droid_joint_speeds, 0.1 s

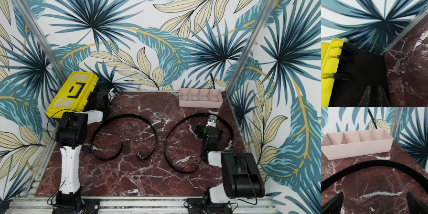R joints 0 85 22 43 16 4, 381 -351 101, 89 -27 -37, -28 -96 3, 93. L joints -7 135 87 27 -30 57, 624 312 79, 86 39 -33, -12 -47 -88, 10. Camera -106 -59 894, 62 -2 -79, -1 -100 2

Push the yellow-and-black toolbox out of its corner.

[0.00, 0.00, 0.00, 0.00, 0.00, 0.00, 0.00, 0.00, 0.37, 0.67, -0.25, -0.09, 0.20, 0.96]
